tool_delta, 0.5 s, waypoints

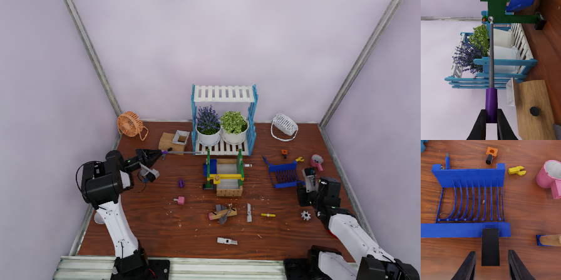R 387 815 399, 0 70 72, 99 -9 9, 38. L -230 758 548, 87 1 50, -1 100 0, 13. Camera 882, 0 77 63, 100 0 0

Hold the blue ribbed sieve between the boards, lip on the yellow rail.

R497498505500500500501 L500500500500500500487
